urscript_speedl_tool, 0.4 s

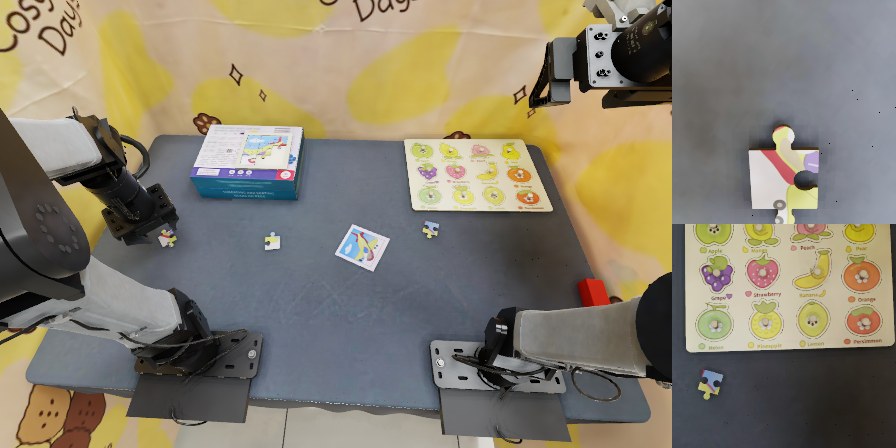R 298 246 345, 1 88 47, 100 0 -2, 92. L -353 512 316, -8 99 9, 79 0 61, 47. Camera 558, -1 84 54, 100 1 0

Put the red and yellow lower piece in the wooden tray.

speedl(in_tool([0.000, 0.000, 0.000, 0.00, 0.00, 0.00]), a=5) # right
rq_move(0) # right
speedl(in_tool([-0.003, -0.002, 0.041, 0.00, 0.00, 0.00]), a=5) # left
rq_move(127) # left
